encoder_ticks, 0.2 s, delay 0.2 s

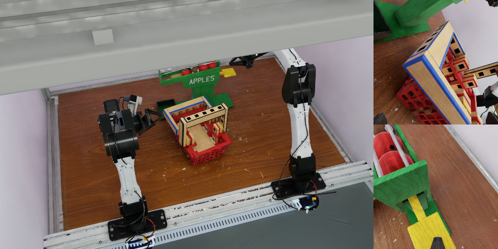R joints 0 125 127 -63 -41 -53, 512 -208 221, 37 64 -67, 88 -48 3, 0. L joints 2 101 52 -5 71 -9, 357 158 129, 22 -94 -26, -42 -33 84, 89. Camera -598 311 1164, 65 -19 -74, -27 -96 1
2052,3475,3487,1328,1580,1450,0,2069,3193,2641,1989,2857,1951,89

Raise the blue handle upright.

2053,3480,3465,1328,1599,1455,0,2073,3194,2642,1989,2855,1946,90
